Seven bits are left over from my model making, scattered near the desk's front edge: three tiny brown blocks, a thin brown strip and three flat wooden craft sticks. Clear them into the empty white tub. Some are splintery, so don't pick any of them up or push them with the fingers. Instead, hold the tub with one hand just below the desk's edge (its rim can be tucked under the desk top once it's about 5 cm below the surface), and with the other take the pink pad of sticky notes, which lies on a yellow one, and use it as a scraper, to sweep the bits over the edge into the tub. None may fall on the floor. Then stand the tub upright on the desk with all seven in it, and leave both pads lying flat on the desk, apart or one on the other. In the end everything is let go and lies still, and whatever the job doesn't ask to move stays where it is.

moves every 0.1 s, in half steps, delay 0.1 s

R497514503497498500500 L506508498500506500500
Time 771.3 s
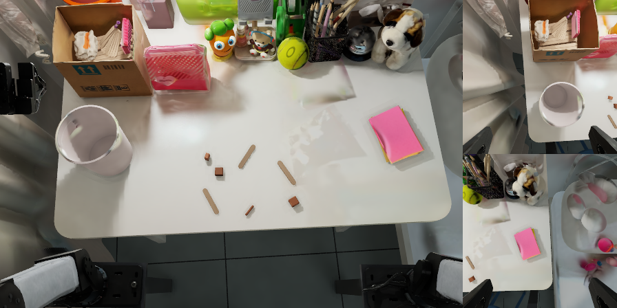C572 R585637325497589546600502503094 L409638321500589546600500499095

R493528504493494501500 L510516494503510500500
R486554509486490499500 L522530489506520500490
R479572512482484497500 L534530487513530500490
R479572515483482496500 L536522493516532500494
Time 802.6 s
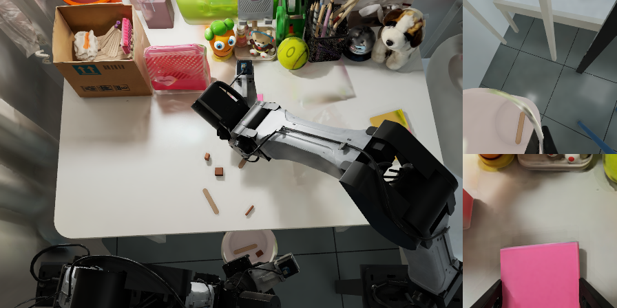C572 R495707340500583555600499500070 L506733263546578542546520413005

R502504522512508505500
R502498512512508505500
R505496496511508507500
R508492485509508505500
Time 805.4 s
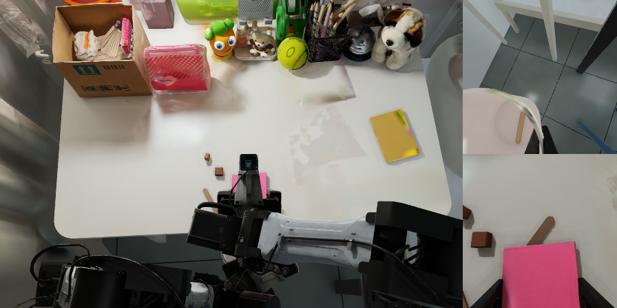C572 R497709297499579561600501501070 L506733263546578543546520413005

R518496462498508501500
R518494472497508503500
R511470483487508503500
R504446489478506502500
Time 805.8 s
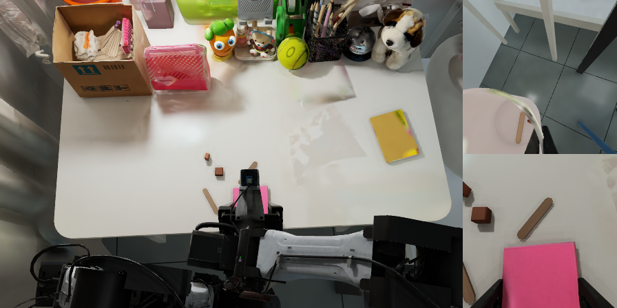C572 R498709290499580560600500501070 L506733263546578543546520413005

R482424481469504503500
R462412477463500505500
R470430480467500501500
R475440474463498497500
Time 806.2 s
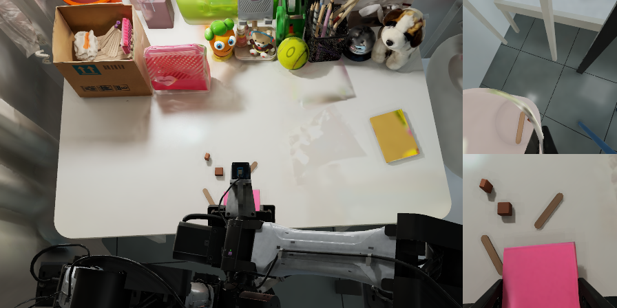C572 R492700287497588548600503501070 L506733263546578543546520413005

R476448468461496491500
R476454471464496491500
R492480481474498491500
R514500488485500489500
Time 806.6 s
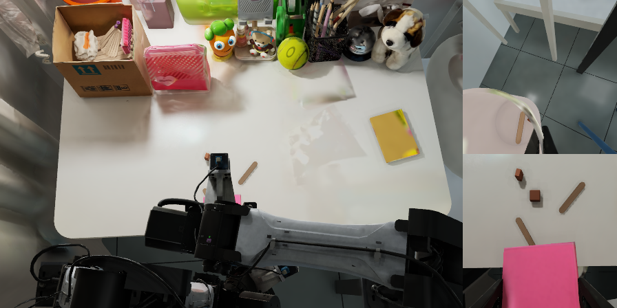C572 R484690283495594533600504503070 L506733263546578543546520413005

R519506497492502491500
R509502505496502495500
R504500507
R502500509
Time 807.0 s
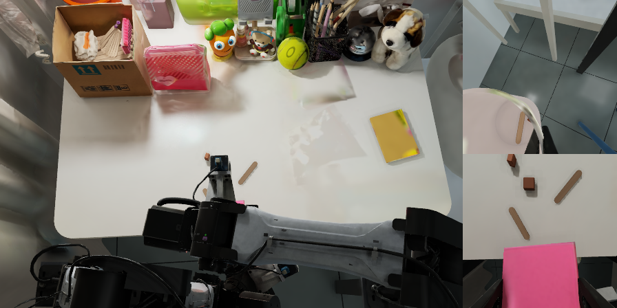C572 R486691281499596528600500504070 L506733263546578543546520413005

R501500510
R498498507
R498498504
hold
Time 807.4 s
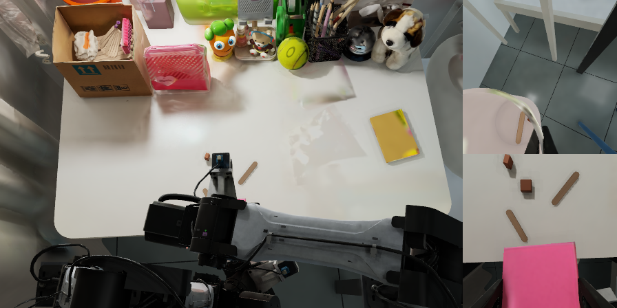C572 R487691282500596527600500503070 L506733263546578543546520413005

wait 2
R508502509503500500500
R515504518506500500500
R535512539511500501500
R553514554518500500500
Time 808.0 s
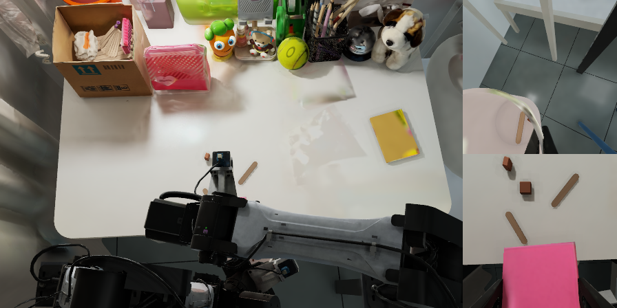C572 R488692283500596527600499503070 L506733263546578543546520413005

R545500551519498505500
R538490557523496509500
R537490563525494511500
R539496562525496508500
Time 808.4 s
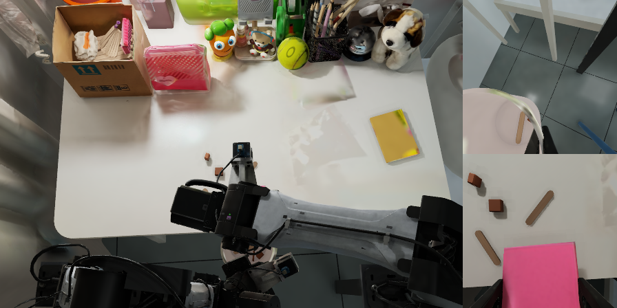C572 R497696290503595532600496502070 L506733263546578543546520413005

R544498568526496507500
R542500569528496508500
R540496563526496509500
R541494567528496508500
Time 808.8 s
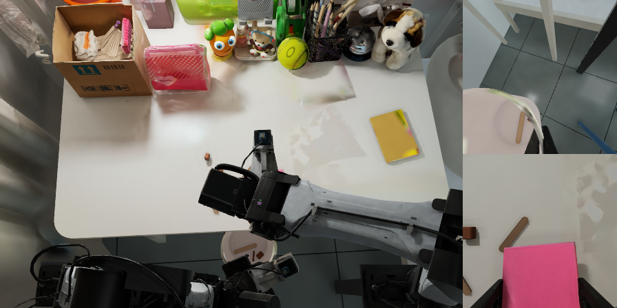C572 R506699298503592539600496502070 L506733263546578543546520413005

R538494570529494510500
R536496564528494508500
R533498564528494508500
R526498559528494508500
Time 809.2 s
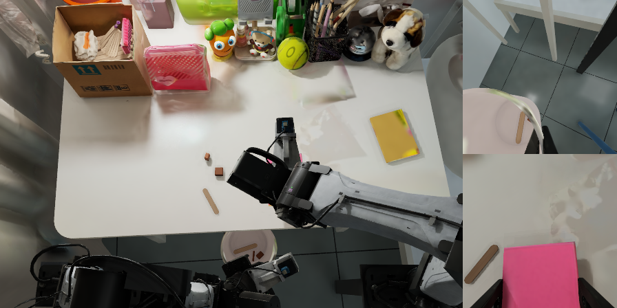C572 R515702307502589546600496503070 L506733263546578543546520413005

R521496553525494508500
R510500543522496508500
R500502534519496507500
R495504525518498509500
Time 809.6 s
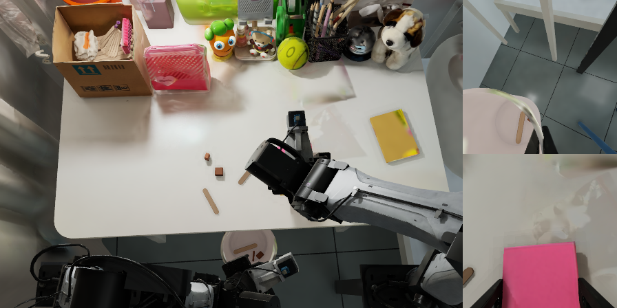C572 R520705312501586551600496505070 L506733263546578543546520413005

R497508518514498507500
R499510514511500504500
R499512511508500504500
R498516510508502504500
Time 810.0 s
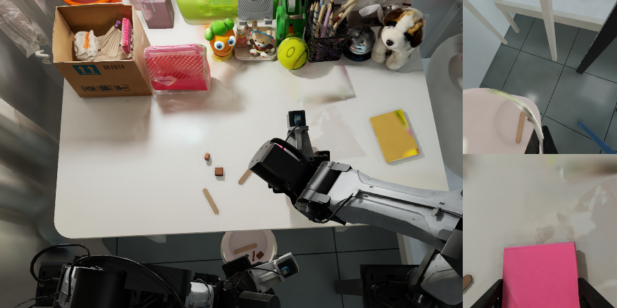C572 R520707314498584554600498506070 L506733263546578543546520413005

R501512507507502502500
R501512507507502502500
R501510507507502502500
R502508506507502502500
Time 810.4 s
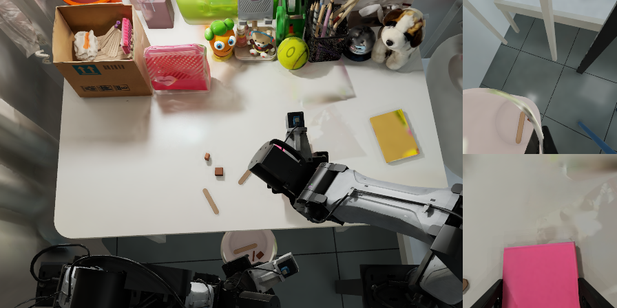C572 R519709314498584554600498506070 L506733263546578543546520413005

R504508505506502500500
R505508503
R507508502
R508506501
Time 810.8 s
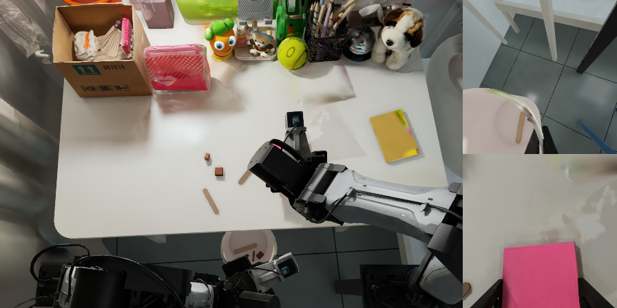C572 R518709315497583555600499506070 L506733263546578543546520413005

R508506501
R507506499
R509506498
R507506496
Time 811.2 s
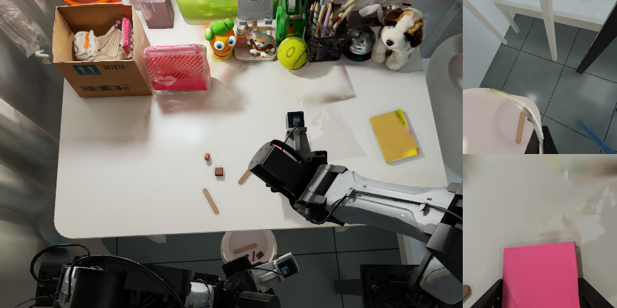C572 R519709315497582557600500506070 L506733263546578543546520413005

R507504496
R507504496
R506504495499500498516
R506504495499500498516
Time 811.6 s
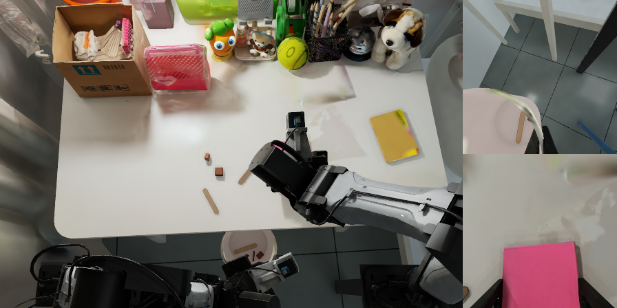C572 R519709315497582557600500506072 L506733263546578543546520413005

R503502497499500498512
R497502497
R497502497
R497502497
R497502497493498501500
R496502498487498500500
R495500497474498501500
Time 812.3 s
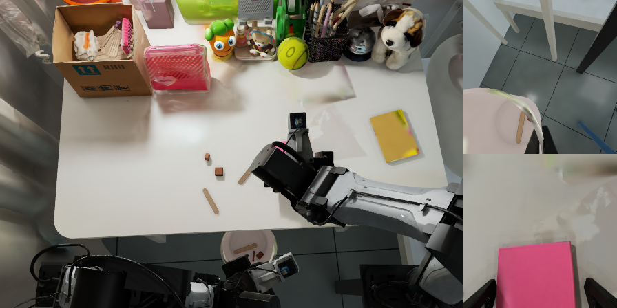C572 R520709315498582557600499505086 L506733263546578543546520413005

R495500497463498500500
R495502494452498499500
R495502491446498498500
R494502487445496499500
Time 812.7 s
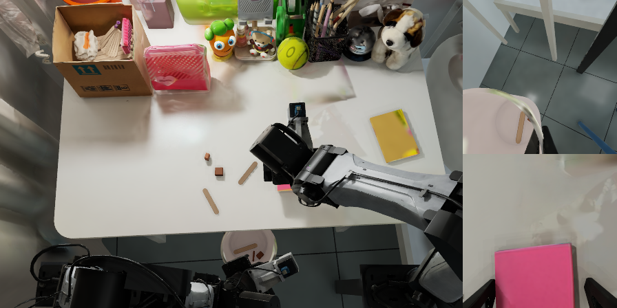C572 R520710316500591542600498504086 L506733263546578543546520413005

R496502483443496498500
R495500481445494499500
R495500478445494499500
R495502478456494500500
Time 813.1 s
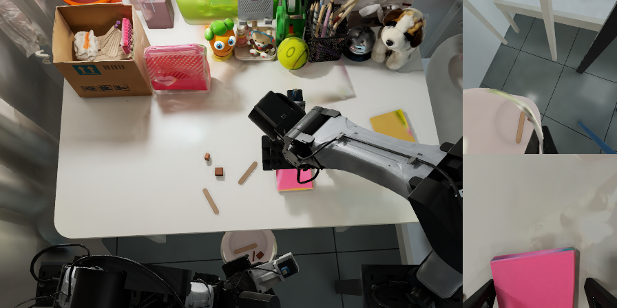C572 R520710317502599517600498503086 L506733263546578543546520413005

R493502480466494503500
R495502481478496502500
R496502483486496502500
R496502485490496501500
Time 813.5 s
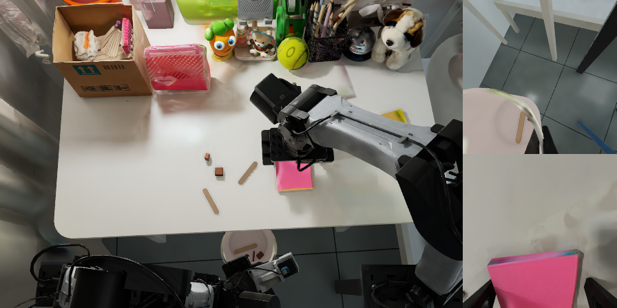C572 R520710316501600503600498503086 L506733263546578543546520413005

R495502491493496501500
R495502494496498501500
R496500495
R497500497
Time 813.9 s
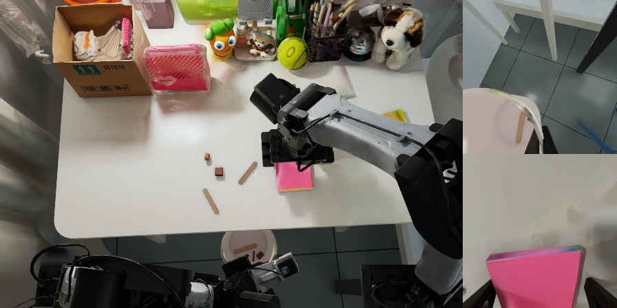C572 R520710315501600500600499504086 L506733263546578543546520413005

R497500500
hold
hold
R494498505500498500500
R489496509500496500500
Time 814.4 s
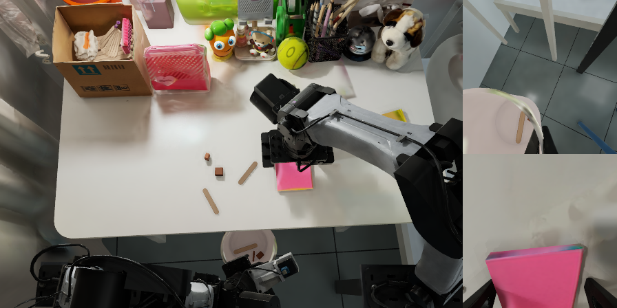C572 R520710315501600499600499505086 L506733263546578542546520413005

R489496509500496500495
R492498509501498502495
R494498508503498503490
R495498507504500502490
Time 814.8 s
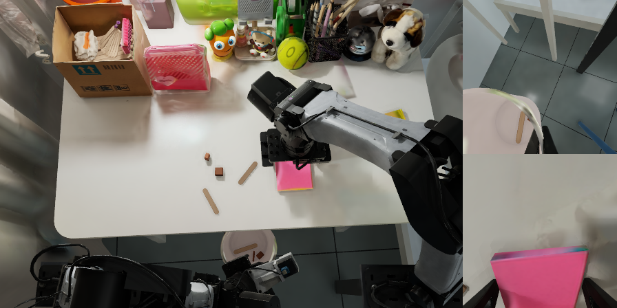C572 R519710315502600497600499506080 L506733263546578542546520413005

R496496508504500502490
R498496510506500500490
R499496508506500500490
R499496508506500500495
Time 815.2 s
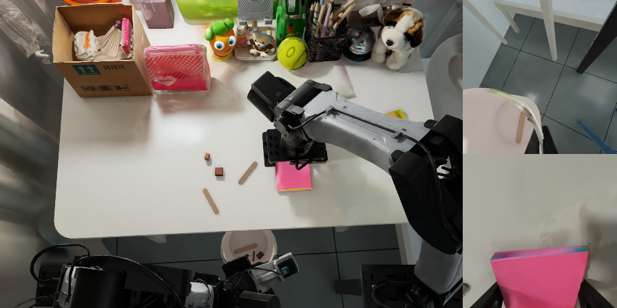C572 R518710314501600496600499507070 L506733263546578542546520413005

R499496508506500500495
R499486508506500500495
R499476508506500500505
R495454512506502500500
R490432516508502501500
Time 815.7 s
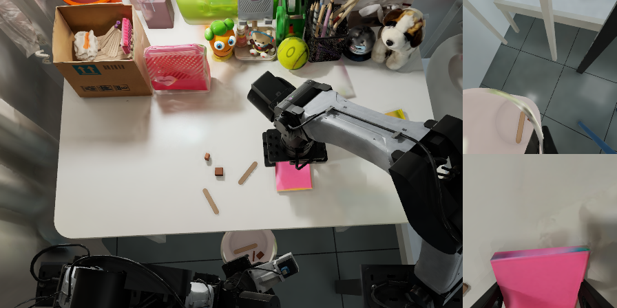C572 R519710315501600497600499507070 L506733263546578542546520413005

R469426531514504504500
R455430543518506506500
R463448531514508504500
R458466538515510503500
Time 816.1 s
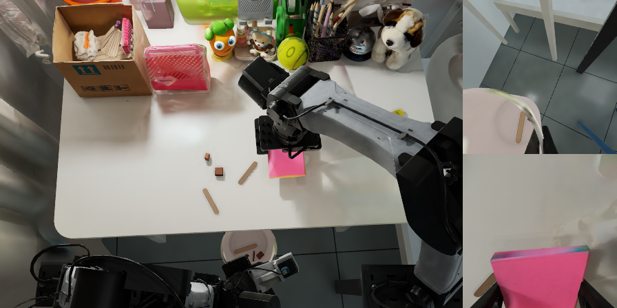C572 R513701321499600504600501507070 L506733263546578542546520413005

R458486540514512498500
R452490546516512500500
R450486547517514501500
R457484542518514503500
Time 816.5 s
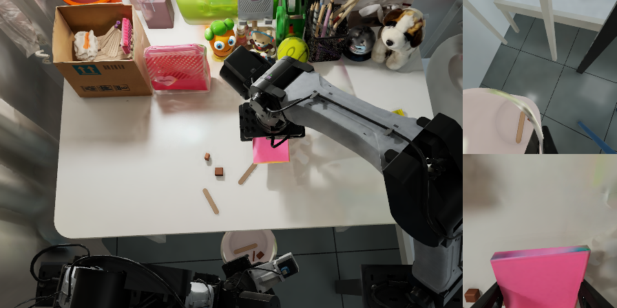C572 R506699327499599511600501504070 L506733263546578542546520413005

R464484538515512503500
R470488530513510503500
R475488526511510504500
R480488522510508502500
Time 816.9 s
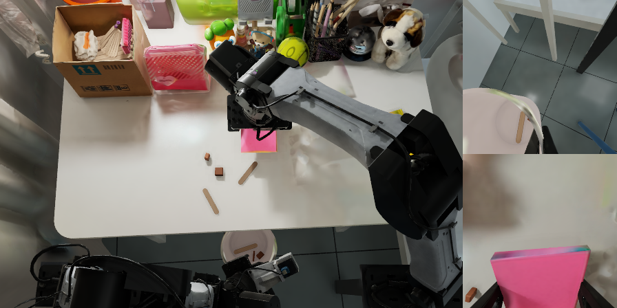C572 R501698332499598518600501501070 L506733263546578542546520413005

R480488520510508502500
R478488521508508504500
R480490520508508504500
R481490518507508502500
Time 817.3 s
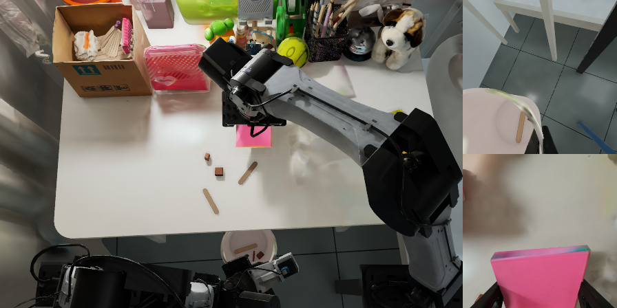C572 R499697334499598521600501500070 L506733263546578542546520413005

R483490514507506502500
R486490509505506503500
R491492505504504502500
R494492505504504502500
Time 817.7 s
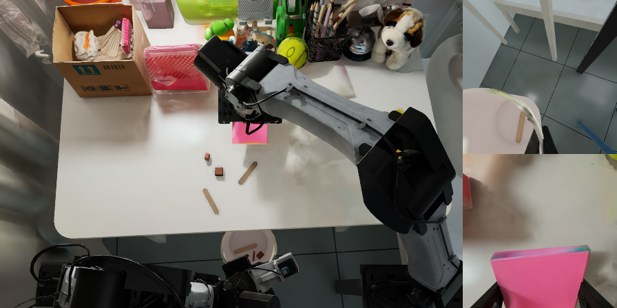C572 R497697336499597522600501499070 L506733263546578542546520413005

R494492505504504502500
R494492505503504503500
R494492505503504503500
R494492505
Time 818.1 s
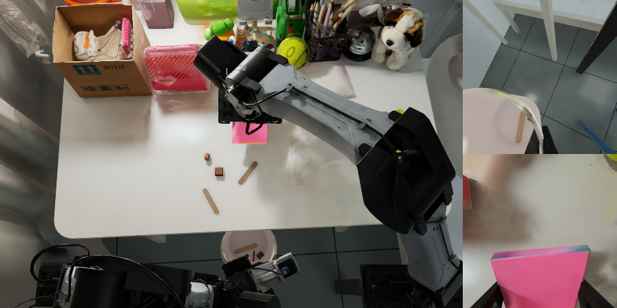C572 R497697336500597523600501498070 L506733263546578542546520413005

R494494505
R496498501
hold
hold
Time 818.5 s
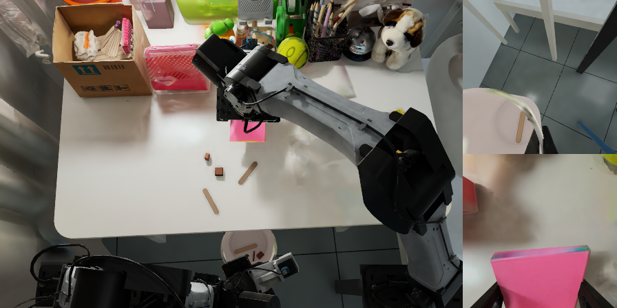C572 R497696336499597524600502497070 L506733263546578542546520413005

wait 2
R501512502
R501524502
R502548499497500500500
R503572497493500498500
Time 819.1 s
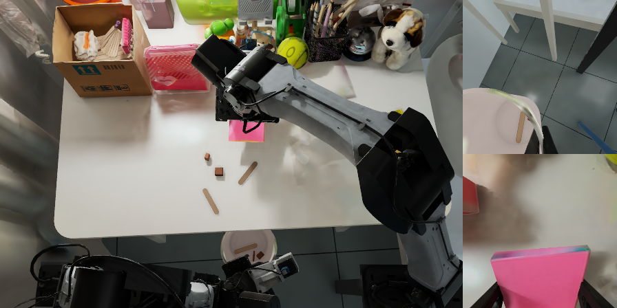C572 R496697337498597524600503497070 L506733263546578542546520413005

R505572496493500498500
R503560497494500500500
R502532496
R499512493
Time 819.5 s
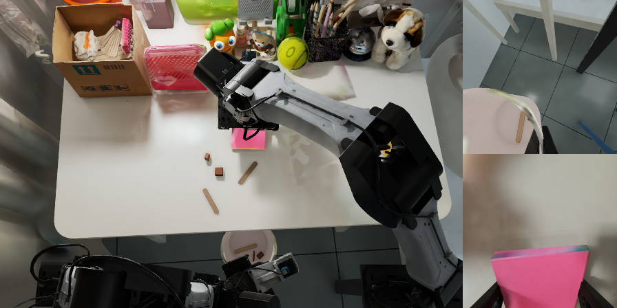C572 R497707336501598522600500497070 L506733263546578542546520413005

R500510482
R500506469
R501502455
R502498443495500504500
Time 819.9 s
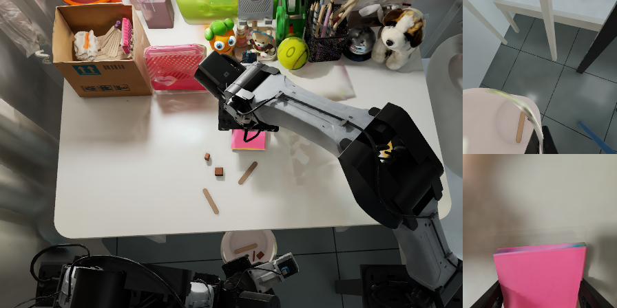C572 R497708335501597523600500497070 L506733263546578542546520413005

R504498439495500504500
R504496442
R506494445
R505492446
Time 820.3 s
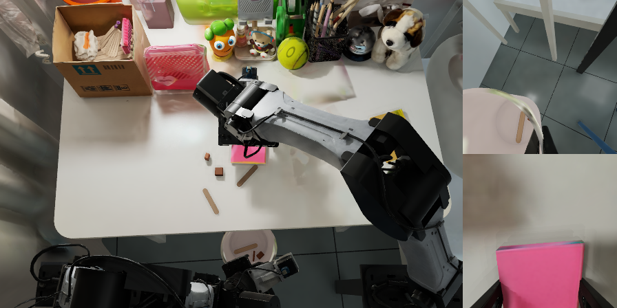C572 R497709328501597522600500497070 L506733263546578542546520413005

R506492445
R506490448
R507490447
R507490450
